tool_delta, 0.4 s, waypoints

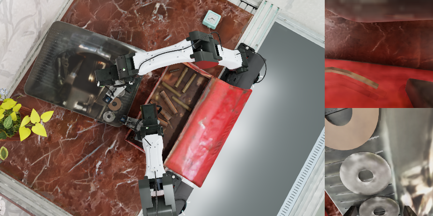R -153 1191 242, -17 98 7, -79 -18 59, 53. L -82 1276 59, -25 96 11, 39 0 92, 51. Camera 1292, 0 99 11, 100 0 0

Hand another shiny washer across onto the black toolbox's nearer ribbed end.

R501501497500500499499 L499498502501500500489
